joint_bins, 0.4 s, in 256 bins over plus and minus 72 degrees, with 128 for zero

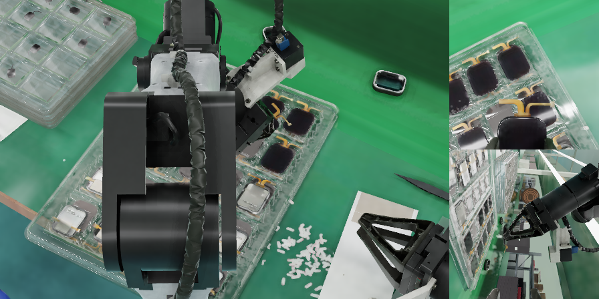R joints 17 109 20 83 -66 -100, 254 81 122, 13 99 -4, -8 5 100, 23. L joints 32 90 53 -28 29 50, 337 272 98, 58 -21 -79, -40 -91 -6, 33. Camera -201 -10 864, 50 31 -81, 53 -85 0

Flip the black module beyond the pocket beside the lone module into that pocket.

128 128 128 128 128 128 66 126 128 135 104 135 160 63
